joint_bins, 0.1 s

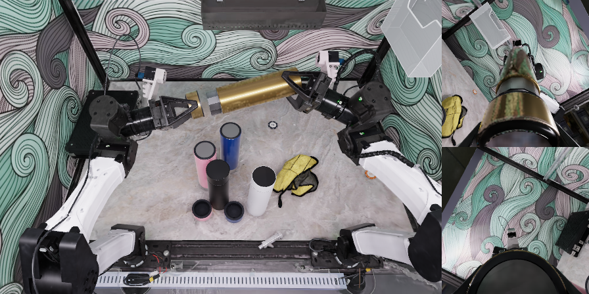R joints 16 70 49 37 -50 78, 303 -96 410, 41 89 20, 46 -1 -89, 64. L joints -6 60 42 34 69 -72, 248 121 382, 24 -97 9, -55 -6 83, 63. Camera -176 46 858, 55 1 -83, 1 -100 -1

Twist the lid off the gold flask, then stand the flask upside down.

128 128 128 128 128 128 122 128 128 128 128 128 128 122
